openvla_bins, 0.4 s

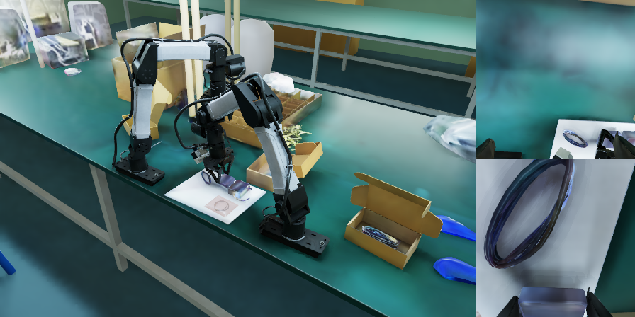R -57 64 1281, 13 87 48, 53 -47 70, 50. L -73 -168 1369, 1 82 58, 87 27 -40, 91. Camera 785, 0 -84 -55

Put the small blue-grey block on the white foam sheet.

128 128 128 128 128 129 124 128 128 128 128 128 128 255
